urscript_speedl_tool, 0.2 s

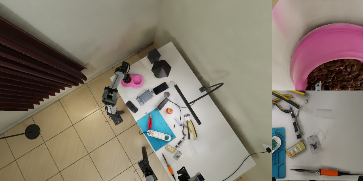R 349 1051 -442, 39 88 26, 53 1 -85, 95. L -122 1315 301, 0 100 1, 97 0 -25, 15. Camera 1360, -1 99 14, 100 1 0

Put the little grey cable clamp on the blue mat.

speedl(in_tool([0.000, 0.000, 0.000, 0.00, 0.00, 0.00]), a=5) # right
rq_move(0) # right
speedl(in_tool([-0.004, 0.001, 0.004, 0.01, -0.02, 0.01]), a=5) # left
rq_move(213) # left
